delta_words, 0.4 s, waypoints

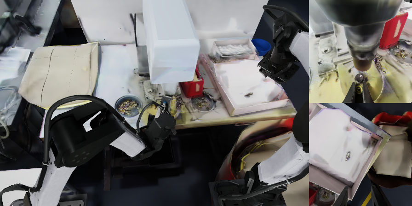R 420 527 492, 33 91 26, 64 -2 -77, 34. L 51 678 447, 26 36 90, 96 1 -28, 10. Camera 716, 1 81 59, 100 -1 0

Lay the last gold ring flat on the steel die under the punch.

R right 0 open 1 L left 5 up 14 near 4 tipaway 6 cw 1 tipright 1 close 5
